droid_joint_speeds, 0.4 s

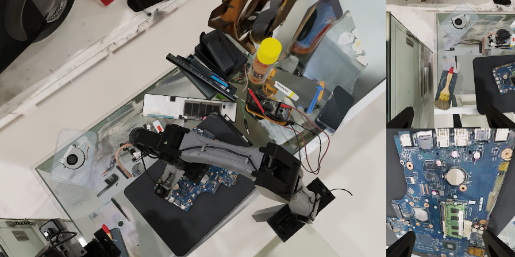R joints 32 118 99 -79 -1 -75, 302 -34 78, -14 -6 -99, 94 29 -15, 86. L joints 13 76 98 -84 7 12, 274 273 298, 46 0 -89, -1 -100 0, 91. Camera 161 59 1133, 20 -16 -97, -62 -78 0

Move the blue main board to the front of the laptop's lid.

[0.00, -0.02, -0.05, 0.12, 0.02, -0.04, 0.07, 0.00, 0.00, 0.00, 0.00, 0.00, 0.00, 0.00]
